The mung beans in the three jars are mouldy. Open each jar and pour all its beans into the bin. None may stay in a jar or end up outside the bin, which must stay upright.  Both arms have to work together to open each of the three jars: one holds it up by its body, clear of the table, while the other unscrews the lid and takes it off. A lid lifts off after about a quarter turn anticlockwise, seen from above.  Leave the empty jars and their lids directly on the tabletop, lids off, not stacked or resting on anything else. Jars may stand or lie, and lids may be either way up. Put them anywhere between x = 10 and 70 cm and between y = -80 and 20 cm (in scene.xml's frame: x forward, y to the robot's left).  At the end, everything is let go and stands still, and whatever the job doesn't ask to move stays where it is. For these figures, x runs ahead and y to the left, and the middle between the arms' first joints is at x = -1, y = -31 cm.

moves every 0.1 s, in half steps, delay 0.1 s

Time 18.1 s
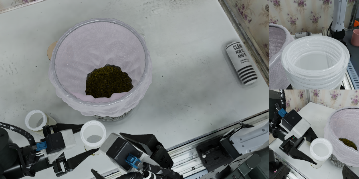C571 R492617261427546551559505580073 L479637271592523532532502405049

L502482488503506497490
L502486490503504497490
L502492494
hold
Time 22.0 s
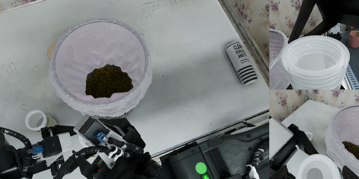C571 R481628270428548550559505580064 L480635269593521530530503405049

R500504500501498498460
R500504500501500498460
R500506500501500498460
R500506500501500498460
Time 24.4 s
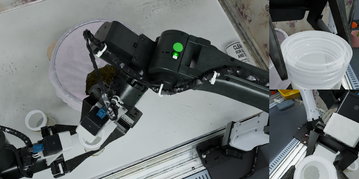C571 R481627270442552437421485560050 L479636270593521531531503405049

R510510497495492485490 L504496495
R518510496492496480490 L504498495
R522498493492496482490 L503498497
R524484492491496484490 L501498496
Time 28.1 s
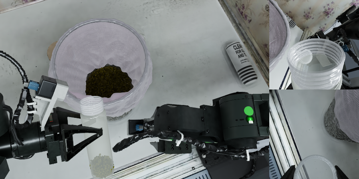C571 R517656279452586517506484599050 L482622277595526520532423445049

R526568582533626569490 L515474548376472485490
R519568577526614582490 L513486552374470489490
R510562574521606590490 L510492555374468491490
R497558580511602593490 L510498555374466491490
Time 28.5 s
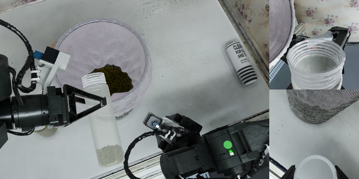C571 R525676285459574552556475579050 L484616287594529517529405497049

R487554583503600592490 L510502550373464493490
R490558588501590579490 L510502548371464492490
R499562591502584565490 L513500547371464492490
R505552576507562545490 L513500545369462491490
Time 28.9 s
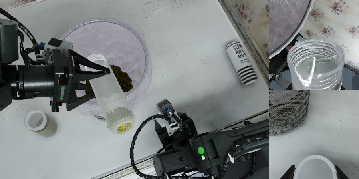C571 R526693296470565570589493544050 L485613298593533515521417551049

R507542558512544532490 L516500544369462491490
R505522540515524523490 L517496547380464491490
R507512532518516515490 L518494551391466490490
R511500527517510511490 L515498546412472492490
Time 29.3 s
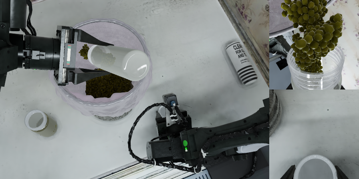C571 R528704302482565574597499525050 L488611308592536514505453588049

R515494524519508505490 L513502541428478493490
R511488523519506505523 L509506527451486495490
R509484522519506505523 L510508520467492497490
R509480522519506507521 L506514506475496498490
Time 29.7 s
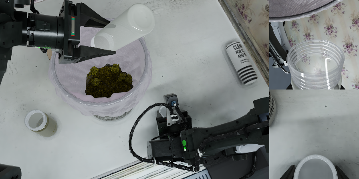C571 R529706302483565574597499523061 L489608315592536516494475597049

R509480522519506507500 L506516502479498499490
R509480522519506505500 L504518499481500500490
R509478522519506505500 L504518499483500500490
R506480519518504504500 L504520499484500498490
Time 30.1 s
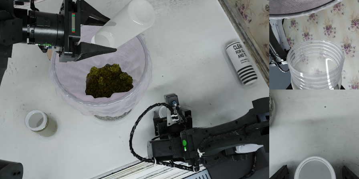C571 R529706303483563575597500523072 L489607316592536516492477597049

R505482515514504503500 L504522499484500498490
R502486511509502503500 L504520499485500499490
R500490506508502503500 L505508498492502499490
R499494502 L503504499
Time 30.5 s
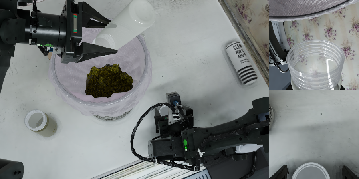C571 R530704305483559579598499521072 L490609316592537514492483598049

hold
hold
L499494497
L499492497
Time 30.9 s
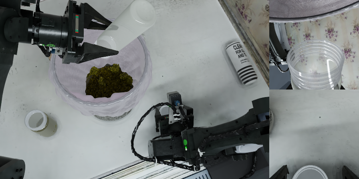C571 R530704306484557581598500520072 L490611316592538513492486599049

L499494497
hold
hold
hold
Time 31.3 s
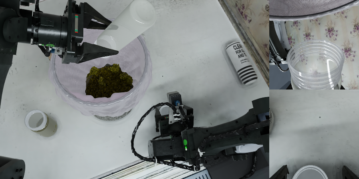C571 R530704306484557581598500520072 L490610316592537513492485599049

R515496501500500489500 L492496523522496504490
R531490503501500479500 L484494545543492509490
R526466503502502484500 L463488578569482516490
R516446502503502492500 L443482600586472522490
R479428494505500517500 L405472623600458530490
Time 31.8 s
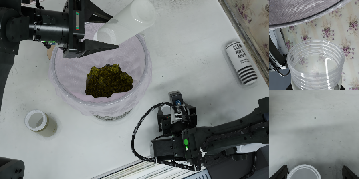C571 R533701306487557581598494520072 L489612321591537520491471595049

R451420489507498534500 L379462635607448534490
R423430472512486543500 L360462641607442540490
R405442457517476548500 L350464644605438544490
R398460440519468547500 L346468638604438548490
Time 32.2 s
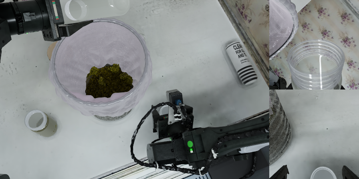C571 R524691303474552581596509525072 L472612338577535553481434573049

R397470431521466548500 L343470630604438552490
R400480424521464535500 L344472616604444565490
R398482417522462527500 L344470603607448575490
R374480406519458518500 L354476586604456588490
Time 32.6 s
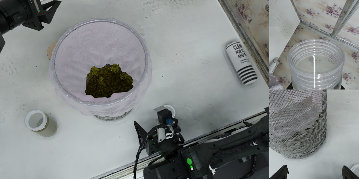C571 R510689291450538578587521546072 L451619355554526580487409539049

R354478397516456510500 L365492575597460597490
R331466403516458510500 L380512561588468604490
R315456410514458514500 L394534553580472609490
R322456434518460515519 L410552538569482614490
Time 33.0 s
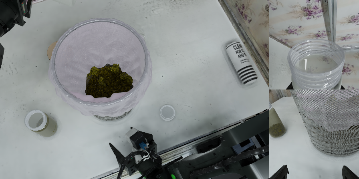C571 R490689277435530570575515564072 L434625364536511593525403502049

R331456456522460516519 L423556525566488617490
R346456485528464516510 L435558510563496620490
R356456499534468517500 L441560500560504622490
R376462508533474514500 L449572488557512620490
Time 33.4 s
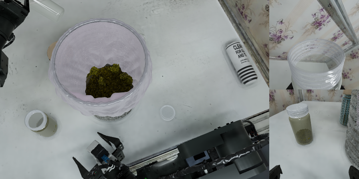C571 R466688273425522562565508576091 L424640368531507595569430482049

R393470515531478513500 L454580479554518617490
R422476515521486512500 L457592472545518599490
R446484515513490511500 L458602468538516584490
R468484506507492511500 L466590471529510561490
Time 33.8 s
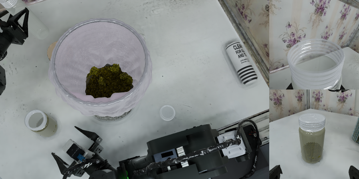C571 R452688277421513560561498579091 L417657365538508592590474465049

R479484499503492510500 L472580477522506544490
R484482496500492511500 L480556484518502528490
R486484497500492511500 L484544490513498517490
R486484497498492510500 L486532493507496509490
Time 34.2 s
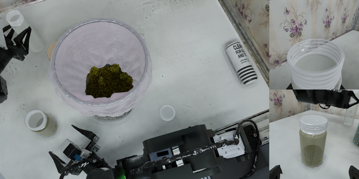C571 R450688278421511560560496580091 L414672362542511590591492459049

R486484497498494510500 L488528493504494506490
R487486500499494508500 L485516495504494506530
R492490499500496506500 L485510495505494504530
R496494499 L485510495505494504527
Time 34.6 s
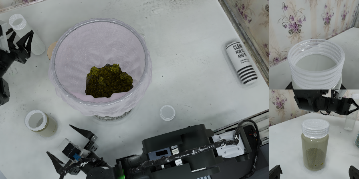C571 R449687278420509559559499581091 L414675361542511590591493458064

L487510495505494504500
L487510495503492503500
L487510495503492503500
L486508497503494503500
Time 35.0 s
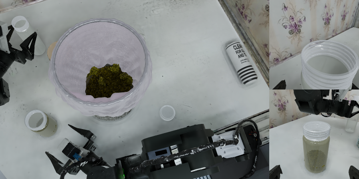C571 R448686278419508558558499581091 L414675361542511590591494458078

L487504500501494503500
L491500501
L496498501
hold
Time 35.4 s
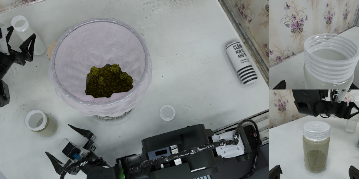C571 R448686278419508558558499581091 L412676360540511591591496460078

hold
L502496501
hold
L502496501
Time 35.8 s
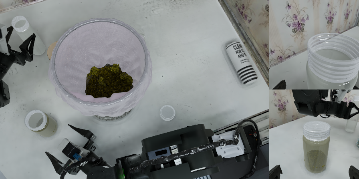C571 R448686278419508558558499581091 L412676360539511591592496461078

L502496501
L502496501
L502496501
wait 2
R490508498501496498500 L508490490502504501500
R479514499501492496500 L513484481504506501500
R458530510502490494500 L511478457502508501500
R444542527503492491500 L509462439502508501500
R432544546503496492500 L495440430506506502500
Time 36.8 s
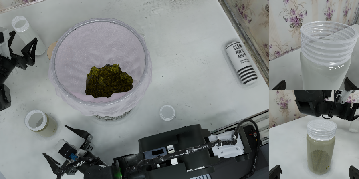C571 R444688278417508556556499583091 L413679357540514590591493460078

R429538555500500494500 L482430432508502503500
R437524550501502498500 L480442450508500503500
R448516543500502500500 L483460464506498502500
R468508531499502502500 L494480481
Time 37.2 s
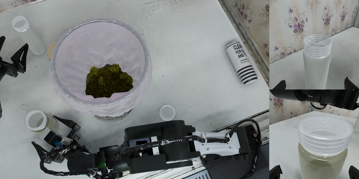C571 R434693287418509557557498582091 L410670348539511591592495462078

R481502523499502504500 L500490487
R491500514 L502488494
R495500509 L502486494
R498502506 L502486494
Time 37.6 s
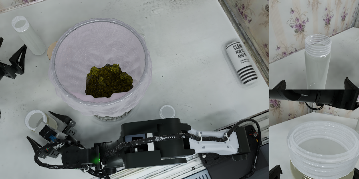C571 R430693290419508558558499581091 L409670346538511592592495462078

R498504506 L502486494
R498504506 L502488494
R498502506 L499490496
R501500504 L501496498
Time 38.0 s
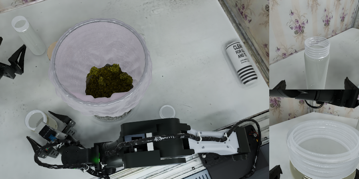C571 R430694290419509558558499581091 L409668346539511592592496461078

R499496502
hold
hold
hold
R500498500502500501460
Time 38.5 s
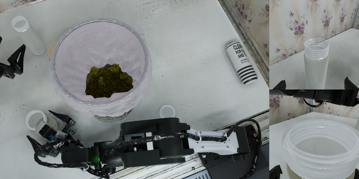C571 R430694290419509558558499581091 L409668346539510591592496461078

R500496500502500501460
R500498500502500501460
R500498500500500500460
R500498500500500500460
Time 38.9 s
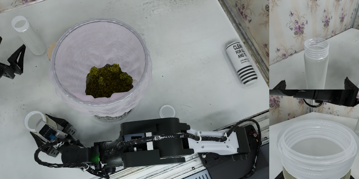C571 R430694290419509558558499581061 L409668346539510591592496461078

R500498500500500500460
L517512489491510497500
L533522480481520493500
R499504491504494489490 L552506461474532489500
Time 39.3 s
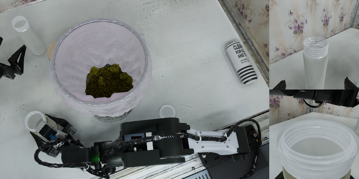C571 R430694290419508558558499581061 L410669345541512590591494460078

R498510482506488477490 L564484446471540485500
R512504449510470459490 L572442430474544484500
R528500417514454443490 L575414421476546483500
R574494382516434431490 L575392416482544485500
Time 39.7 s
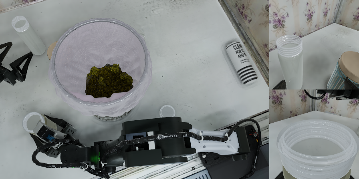C571 R431694289417513554553493584061 L419664338557519580582484446078

R608488354516420427490 L573380416484544486500
R646484348509410429490 L575382414487540489500
R668480358503408433490 L580388414488540491500
R687472382493408442490 L593404412492540499500
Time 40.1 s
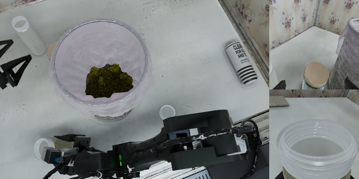C571 R448690270411540522513476596061 L428642327571519568570480432078

R699468395485408448490 L603414414494542506500
R703452414475412457490 L626432409499546515500
R703438431470416464490 L636446406503550522500
R698422458466424477490 L646466395507556528500
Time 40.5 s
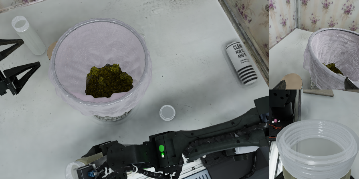C571 R475678257420557482468484594061 L444627315582523552556487418078

R697414473463428485490 L647476392510560531500
R678410500465442498490 L643490386511566534500
R660402517467454509490 L638494382513570534500
R625404536474474518490 L629490385516572533500
